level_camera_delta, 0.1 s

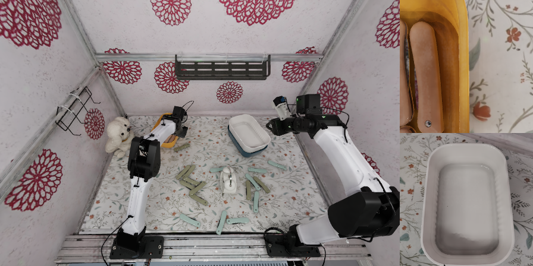R 323 521 484, -25 71 65, 93 0 36, 35. L -119 748 629, 0 87 49, 94 17 -29, 40. Camera 792, 0 77 64, 100 -1 0

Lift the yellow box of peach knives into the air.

R500500500500500500501 L501497501501500499495
